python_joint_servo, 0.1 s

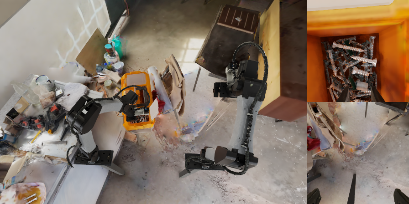R joints -12 76 99 -84 -5 -11, 272 -353 324, 49 -1 -87, 0 -100 1, 93. L joints -33 106 53 -25 16 49, 257 89 -8, 2 -34 -94, -99 -10 1, 29. Camera -157 -46 1000, 47 3 -88, 4 -100 -1
right.servo_j([-0.213, 1.331, 1.726, -1.465, -0.094, -0.192])
right.gripper.move(0.093)
left.servo_j([-0.574, 1.848, 0.923, -0.436, 0.276, 0.860])
left.gripper.move(0.029)

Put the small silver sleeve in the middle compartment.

left.servo_j([-0.575, 1.884, 0.924, -0.424, 0.273, 0.850])
left.gripper.move(0.028)
